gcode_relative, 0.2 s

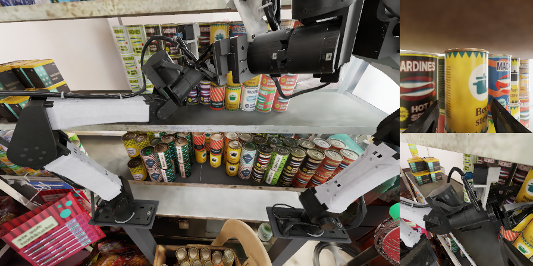R 90 2 499, 65 73 -20, 75 -66 1, 83. L 271 0 490, 66 -60 46, -67 -74 0, 60. Camera -245 5 570, 79 8 -60, 8 -100 -4

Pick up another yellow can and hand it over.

T1 G91 G1 X0.0 Y0.0 Z0.0 A0.0 B0.0 C0.0 S84.3
T2 G91 G1 X4.0 Y-3.6 Z0.1 A0.0 B0.0 C0.0 S59.7
